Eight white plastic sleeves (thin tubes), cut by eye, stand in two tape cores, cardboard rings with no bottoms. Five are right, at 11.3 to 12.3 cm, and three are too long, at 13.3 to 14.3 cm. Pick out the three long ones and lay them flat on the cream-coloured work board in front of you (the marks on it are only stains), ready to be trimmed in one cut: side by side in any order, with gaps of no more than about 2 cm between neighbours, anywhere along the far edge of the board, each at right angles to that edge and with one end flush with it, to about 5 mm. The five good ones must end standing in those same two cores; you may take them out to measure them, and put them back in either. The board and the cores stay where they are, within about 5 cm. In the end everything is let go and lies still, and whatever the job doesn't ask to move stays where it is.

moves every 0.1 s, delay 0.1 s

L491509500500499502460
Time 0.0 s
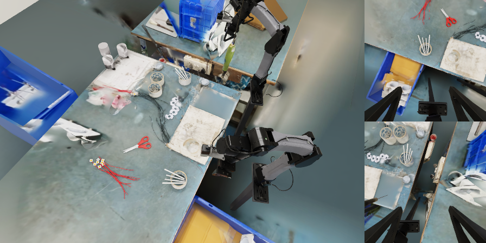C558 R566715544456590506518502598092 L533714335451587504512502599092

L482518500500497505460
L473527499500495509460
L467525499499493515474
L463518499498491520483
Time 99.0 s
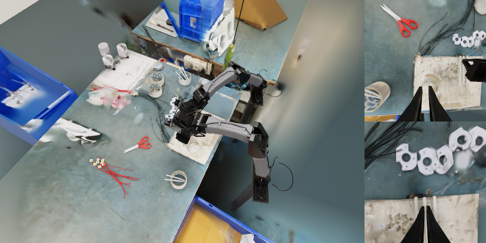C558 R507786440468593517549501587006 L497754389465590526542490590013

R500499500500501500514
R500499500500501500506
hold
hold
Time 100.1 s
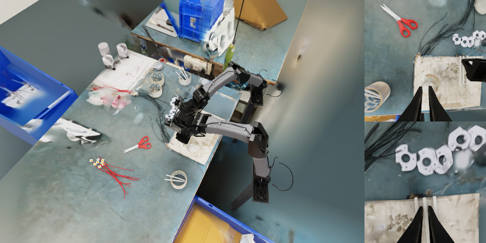C558 R506786440468593517550501587012 L497754389465590526542490590013

R496439495494500510500
R499434495495500509500
R513437492496500507500
R528443488497500505500
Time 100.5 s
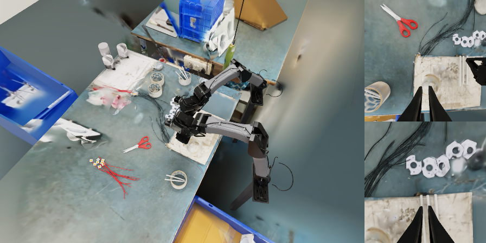C558 R505777439463592514550507586012 L497754389465590526542490590013

R532455489498499503500
R529466493
R522477499
R518484504
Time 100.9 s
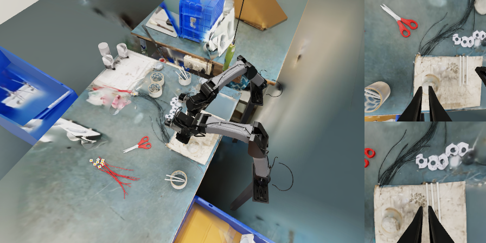C558 R511767434459590512548511587012 L497754389465590526542490590013

R515484504
R515481501
R515477499
R515477500
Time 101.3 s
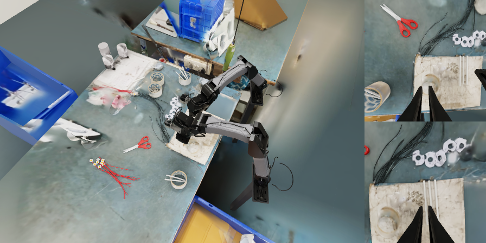C558 R513769434461591513550509586012 L497754389465590526542490590013

R513478501
R510479503
R509480503
R509480503
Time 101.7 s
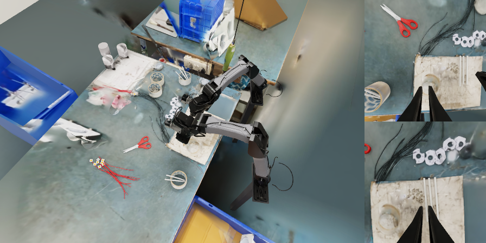C558 R515768433460591513550509586012 L497754389465590526542490590013

R509480503
R508480503
R508480503
R507481502
R506485502
R506487502
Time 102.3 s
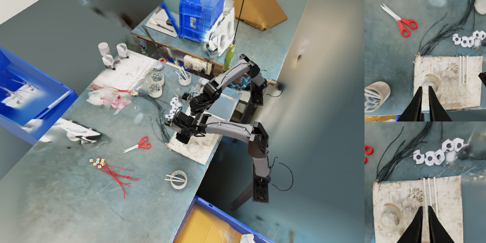C558 R515766433460591513550510586012 L497754389465590526542490590013

R506488502
R506488502
R506487502
R506487502
R506487502
R506487502
R506487502
R506487502
R506487502
R504487501
R503490501
